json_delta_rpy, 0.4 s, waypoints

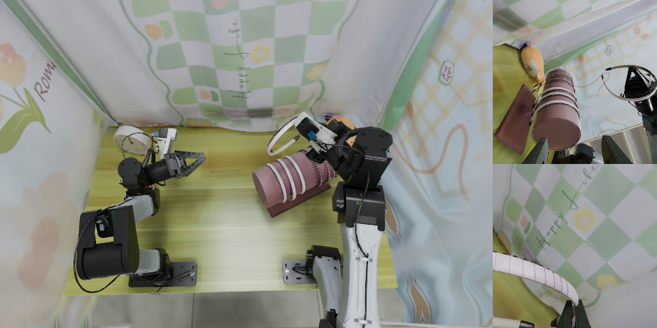R 284 -177 395, 89 43 -15, 43 -66 61, 5. L 284 97 230, 32 -95 4, -36 -8 93, 48. Camera -111 -38 954, 46 1 -89, -2 -100 -2

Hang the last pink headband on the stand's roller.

{"right": {"position": {"x": 29.2, "y": 108.0, "z": -20.0}, "rotation": {"roll": -21.5, "pitch": -18.3, "yaw": 31.8}, "grip": 0.00}, "left": {"position": {"x": -0.3, "y": 0.0, "z": 1.6}, "rotation": {"roll": 0.0, "pitch": -0.5, "yaw": 0.1}}}
